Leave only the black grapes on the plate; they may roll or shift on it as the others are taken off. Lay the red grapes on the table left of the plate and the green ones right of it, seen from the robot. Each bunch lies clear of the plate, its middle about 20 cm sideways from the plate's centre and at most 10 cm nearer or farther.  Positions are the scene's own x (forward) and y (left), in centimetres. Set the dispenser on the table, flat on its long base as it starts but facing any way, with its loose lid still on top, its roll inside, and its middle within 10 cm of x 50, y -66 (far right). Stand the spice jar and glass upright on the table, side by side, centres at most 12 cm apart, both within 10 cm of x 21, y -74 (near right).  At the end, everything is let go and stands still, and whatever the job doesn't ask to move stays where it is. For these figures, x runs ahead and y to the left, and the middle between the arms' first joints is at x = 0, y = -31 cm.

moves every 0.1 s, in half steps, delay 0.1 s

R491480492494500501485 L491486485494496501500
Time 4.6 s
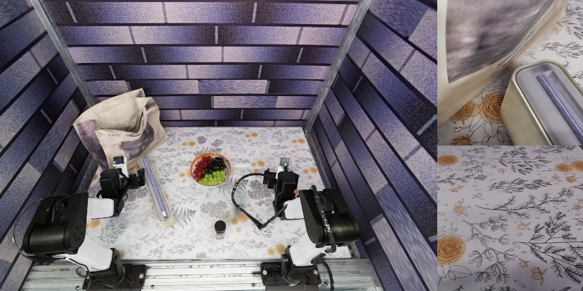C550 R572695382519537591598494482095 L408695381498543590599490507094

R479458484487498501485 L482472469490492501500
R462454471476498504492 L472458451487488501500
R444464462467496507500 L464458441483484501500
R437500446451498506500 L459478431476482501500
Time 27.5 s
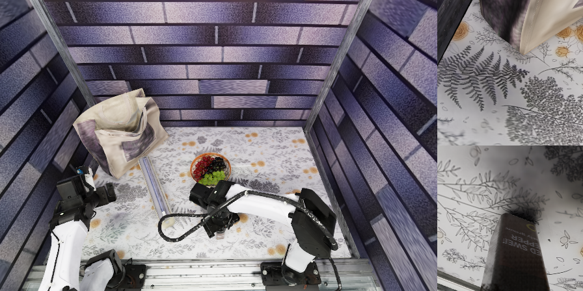C550 R505696317501600499586500551075 L389680347475567570594500534094

R500500500500500500484
R500498500500500500484
R500498500500500500484
R500498500500500500484
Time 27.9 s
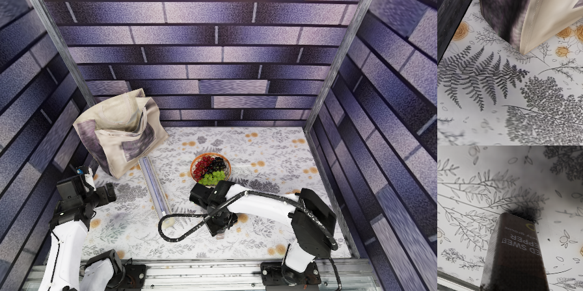C550 R505696317501600499586500551053 L389680347475567570594500534094

R500498500500500500484
R500498500500500500484
R500498500500500500484
R500498500500500500492
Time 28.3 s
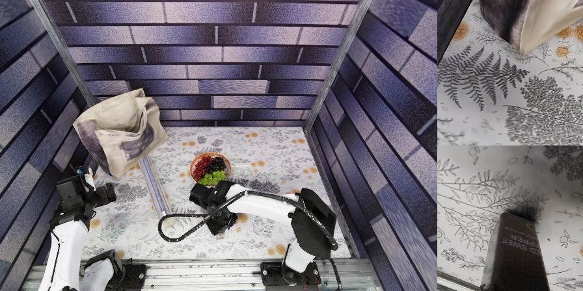C550 R505696317501600499586500551042 L389680347475567570594500534094

R504472500500500500492
R508448503500500500492
R531434508
R548430514
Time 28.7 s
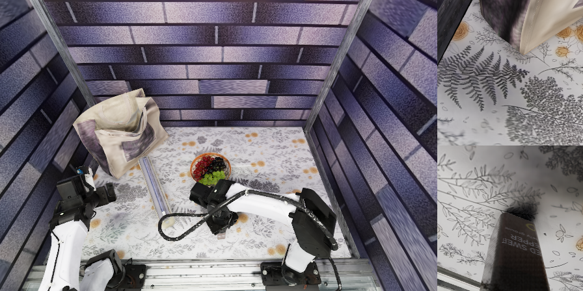C550 R506694317502600498586499551042 L389680347475567570594500534094

R574446514
R587462513
R593480510
R596492509
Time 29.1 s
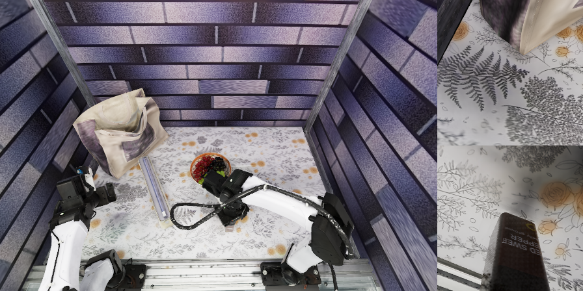C550 R516687321500600499587500549042 L389680347475567570594500534094

R591492510500494500490
R587492513502492501490
R585490512502492501490
R585492512502490501490
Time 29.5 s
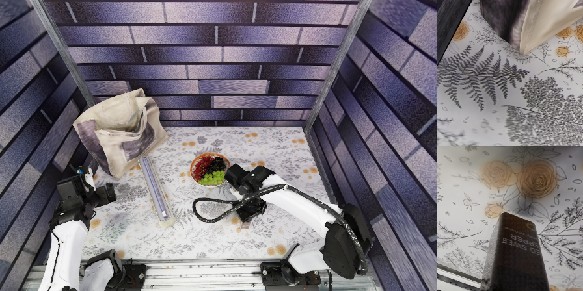C550 R531687325501600498588500547042 L389680347475567570594500534094

R585494512502490501490
R586494510502488501490
R586494510500488500490
R583494511500486500490
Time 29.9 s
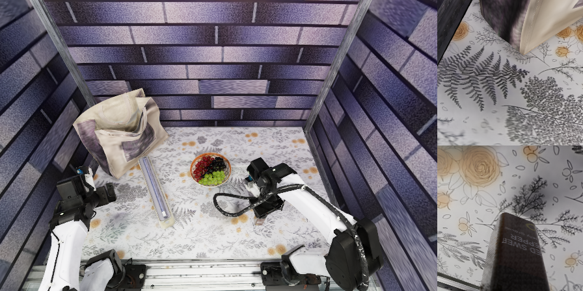C550 R545687328500600498589501545042 L389680347475567570594500534094

R583496511500486500490
R582496510501484498490
R582496510503484499490
R581494511503484499490
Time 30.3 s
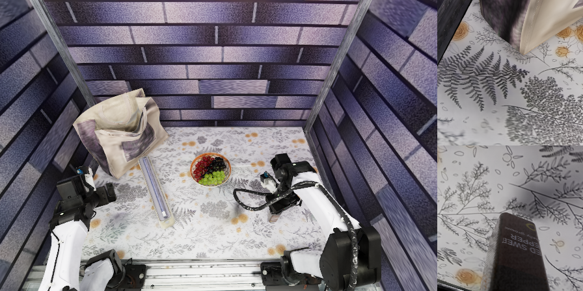C550 R560687331500600498590501544042 L389680347475567570594500534094

R580496513502486501490
R579496517502486501490
R578500524503486499490
R573496530507486500490
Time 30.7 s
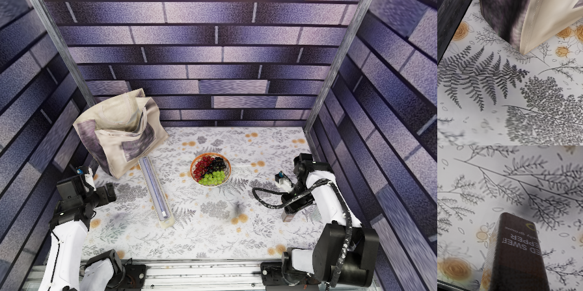C550 R574688332500600496590502544042 L389680347475567570594500534094

R552494531510486499490
R538504526508486498490
R525512523508488498490
R522518521507492500490
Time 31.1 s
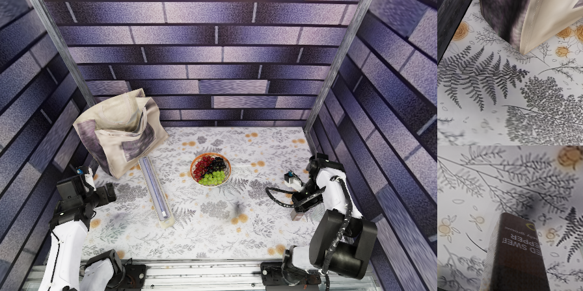C550 R583690334500600496588502547042 L389680347475567570594500534094

R521520516506494499490
R512516510
R505516508
R503514507
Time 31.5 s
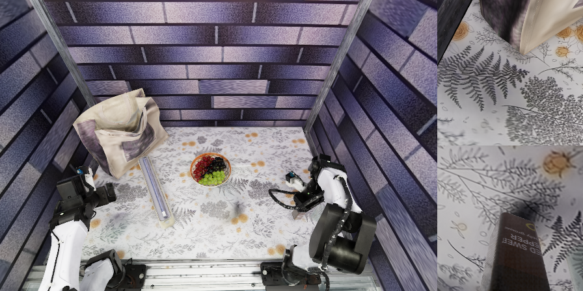C550 R586693336500600498587501549042 L389680347475567570594500534094

R502518504
R501518503
R501518503
R502514504
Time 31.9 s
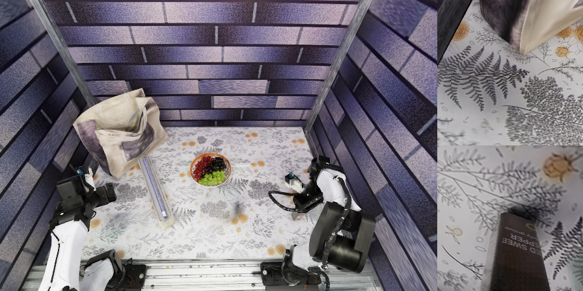C550 R586695336500600498587501550042 L389680347475567570594500534094

R501508506
R502506504
R501506503
R501506503
R499506502
R499506502
R499506502
R499506502
R499506502502500501540
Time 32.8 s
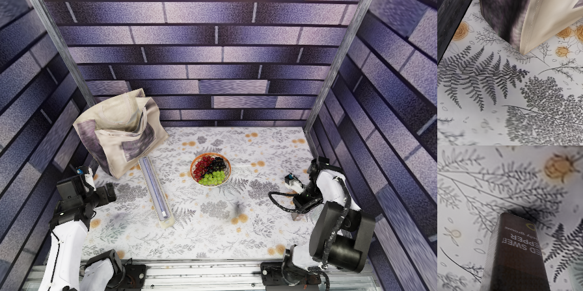C550 R586696336500600498586501550042 L389680347475567570594500534094

R499506502502500501540
R499502502502500501534
R499496502501500503510
R496468500501500503505
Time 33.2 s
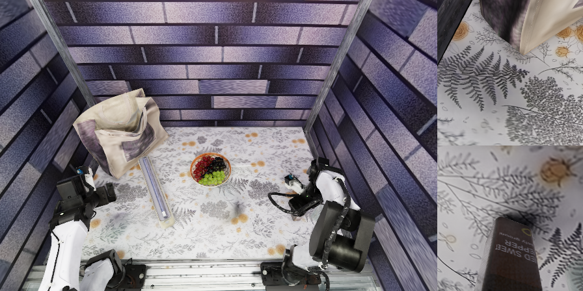C550 R586697337501600499586500550087 L389680347475567570594500534094

R493440500
R475418503
R458410502505500503500
R431428496504502505500
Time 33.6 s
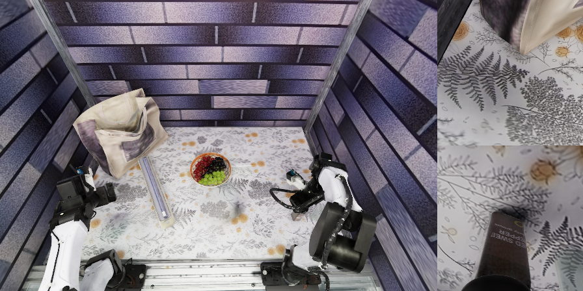C550 R586690338501600501586499550089 L389680347475567570594500534094

R414446493504504509500
R405468496505506510500
R406480499507508512500
R404486502511510509500
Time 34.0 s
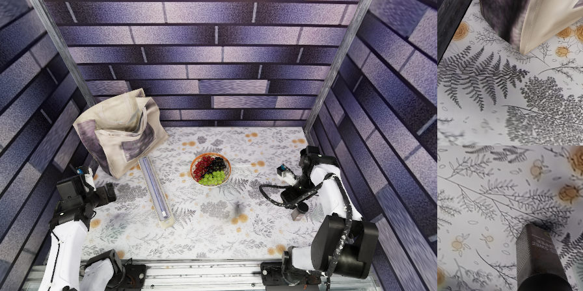C550 R574684339499600503585499553089 L389680347475567570594500534094

R405494503511512509500
R406498506511512509500
R407500512512514510500
R407500516514514511500
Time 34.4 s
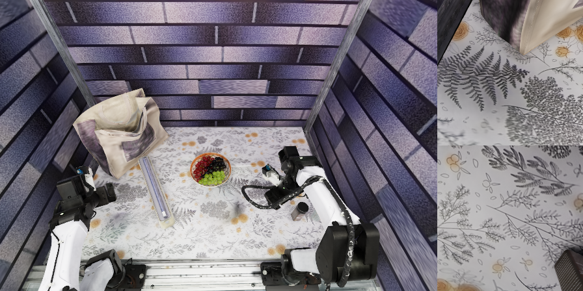C550 R560684339497600506584500554089 L389680347475567570594500534094

R407500516514514511500
R408500517514514511500
R407502519512512510500
R407504519513512509500
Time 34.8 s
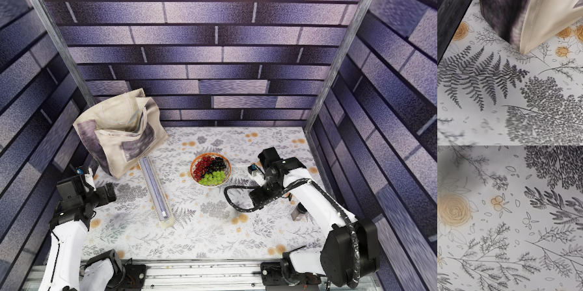C550 R545685341493599512585500553089 L389680347475567570594500534094

R408504522513512509500
R407498526516512508500
R408496529516514508500
R405490534518512509500
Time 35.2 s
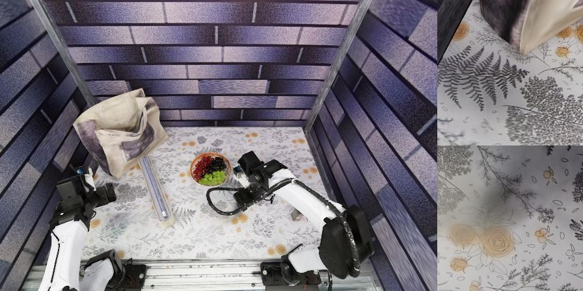C550 R531688341491599513585501553089 L389680347475567570594500534094

R404486536521512511500
R403486537521512511500
R402486535521512511500
R401486536521510511500
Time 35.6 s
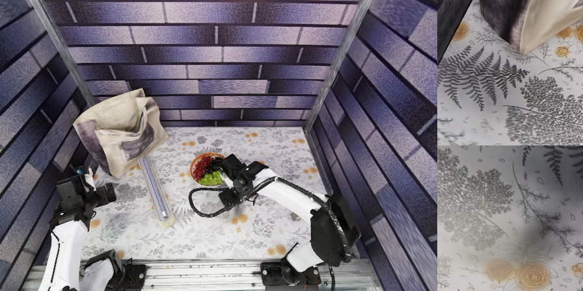C550 R517690343489598518585500552089 L389680347475567570594500534094

R399486535521510511500
R399484532521510511500
R399484532521510511500
R399484532520508513500
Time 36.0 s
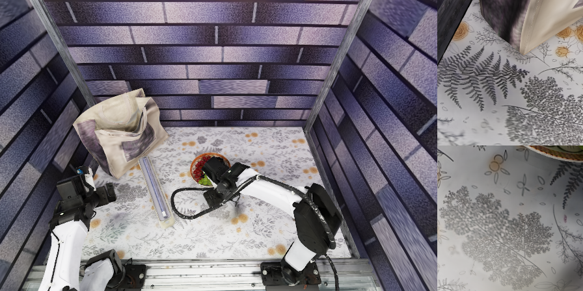C550 R503691345487596523586500552089 L389680347475567570594500534094

R399484532520508513500
R397486531520508513500
R396486529520508513500
R395486528520508513500
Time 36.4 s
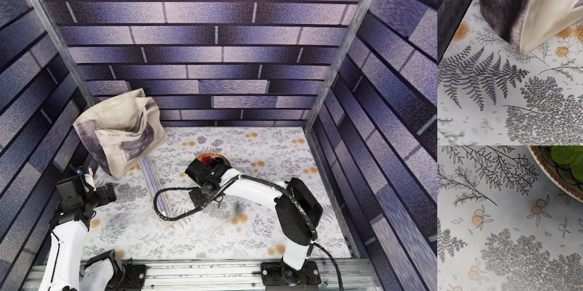C550 R489693348484595528586499551089 L389680347475567570594500534094

R397484527520508513500
R395484528520508513500
R396484526520508513500
R397486524520506513500
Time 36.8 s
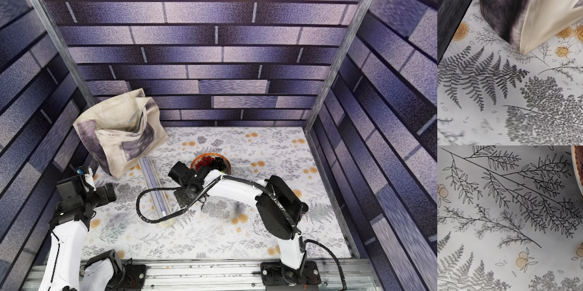C550 R475694350481592533586499550089 L389680347475567570594500534094

R399486524519506512500
R399486524519506512500
R398486522519508512500
R428486516516508508500
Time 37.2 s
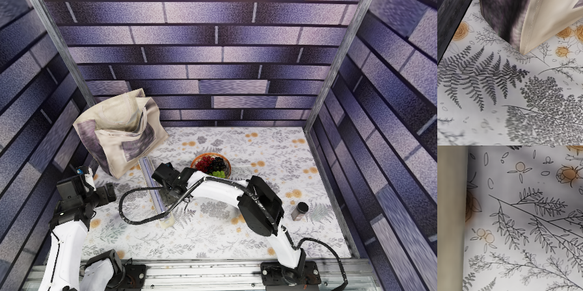C550 R460695353478589539586499550089 L389680347475567570594500534094

R439488511515506507500
R449488510513506506500
R442486513513506506500
R455488507511506505500
